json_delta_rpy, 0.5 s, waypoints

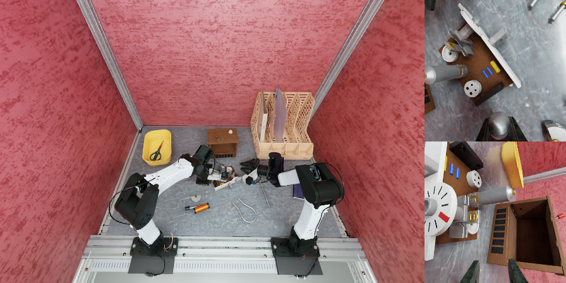R 376 -109 72, 40 85 -34, 37 19 91, 30. L 287 65 93, 16 -37 -92, -96 17 -24, 21. Camera -119 63 891, 63 -1 -77, 0 -100 1

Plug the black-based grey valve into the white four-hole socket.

{"right": {"position": {"x": -0.7, "y": -0.3, "z": -0.7}, "rotation": {"roll": -0.3, "pitch": -0.2, "yaw": 0.0}, "grip": 0.32}, "left": {"position": {"x": 60.1, "y": -19.7, "z": 50.0}, "rotation": {"roll": -35.0, "pitch": 7.9, "yaw": 33.6}, "grip": 0.15}}
